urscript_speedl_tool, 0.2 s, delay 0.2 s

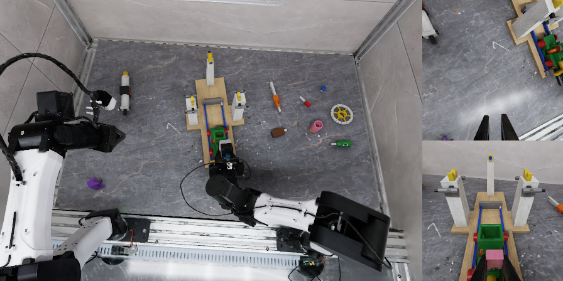R 48 718 237, -9 27 96, 99 -2 10, 17. L -252 633 243, 37 86 36, 92 -28 -28, 13. Camera 829, 1 94 34, 100 -1 0

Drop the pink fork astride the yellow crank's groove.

speedl(in_tool([-0.003, 0.002, 0.002, 0.00, 0.00, 0.00]), a=5) # right
rq_move(247) # right
speedl(in_tool([0.000, 0.000, 0.000, 0.00, 0.00, 0.00]), a=5) # left
rq_move(222) # left
